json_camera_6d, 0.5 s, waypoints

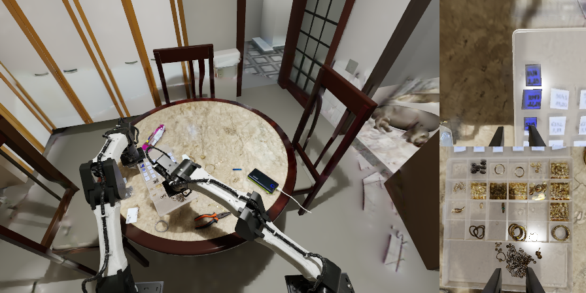R -184 174 833, -27 35 90, 84 -37 40, 22. L -404 93 970, -8 56 83, 86 -38 34, 22. Camera 799, -2 -69 -72
{"right": {"position": [-0.184, 0.174, 0.833], "rotation": [-0.470, -0.861, 0.194, 0.840, -0.369, 0.398], "gripper": 0.022}, "left": {"position": [-0.404, 0.093, 0.970], "rotation": [-0.503, -0.738, 0.450, 0.860, -0.378, 0.342], "gripper": 0.022}}

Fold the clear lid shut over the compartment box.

{"right": {"position": [-0.184, 0.169, 0.829], "rotation": [-0.469, -0.863, 0.186, 0.840, -0.370, 0.398], "gripper": 0.022}, "left": {"position": [-0.404, 0.093, 0.970], "rotation": [-0.503, -0.738, 0.450, 0.860, -0.377, 0.343], "gripper": 0.023}}
